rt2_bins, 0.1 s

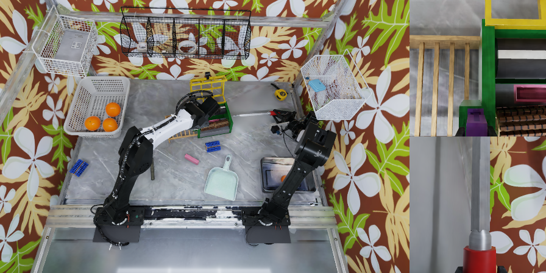R 487 -401 76, 75 64 -19, 25 -1 97, 24. L 408 -1 111, 53 10 -85, 18 -98 0, 14. Camera -161 -26 981, 49 -2 -87, 0 -100 2

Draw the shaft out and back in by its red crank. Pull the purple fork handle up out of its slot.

0 128 129 128 128 128 128 205 128 128 128 128 128 128 234
